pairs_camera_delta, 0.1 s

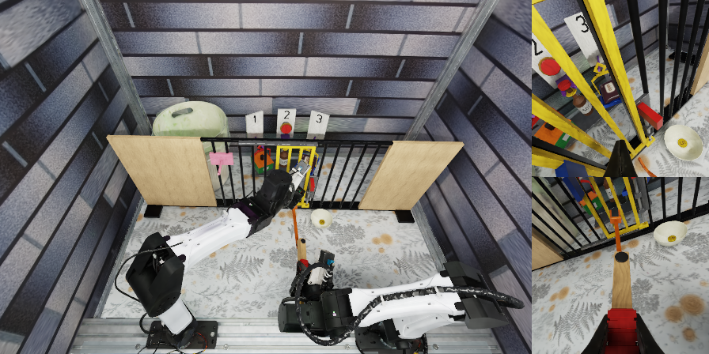R 108 255 736, -13 -40 91, 93 28 25, 23. L 95 12 812, 49 -38 79, 76 63 -17, 0. Camera 886, 1 -64 -77

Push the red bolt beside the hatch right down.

R: rotation rx=-0.1 ry=+0.0 rz=-0.1 grip=-23 | L: position x=+35 y=+17 z=+8 rotation rx=-4.6 ry=+2.3 rz=+5.3
